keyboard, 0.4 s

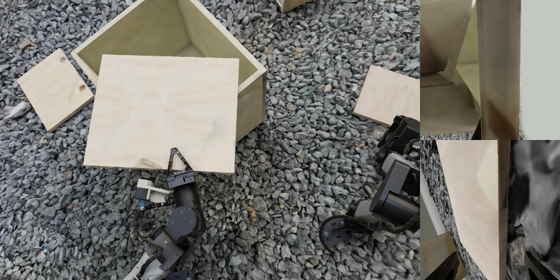R 458 1155 403, 35 67 65, -34 74 -58, 75. L -189 807 239, -26 -3 97, 8 -100 -1, 17. Camera 1191, -12 94 32, 99 13 0

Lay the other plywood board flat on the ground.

R> x1 L> f1 w1 x17
